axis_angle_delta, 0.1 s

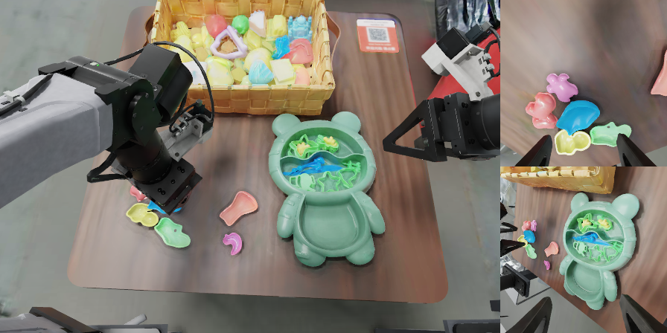R 250 -126 170, 20 56 -81, 23 -83 -51, 69. L 234 210 60, 1 -2 -100, -61 -79 1, 64. Camera 39 81 573, 41 0 -91, -1 -100 0

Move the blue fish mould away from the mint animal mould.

right position: -1.6 0.0 0.0; rotation: 0.55 0.51 0.66 3.0; gripper: 7.0
left position: -0.5 0.3 -0.6; rotation: 0.59 0.81 -0.01 1.7; gripper: 6.7
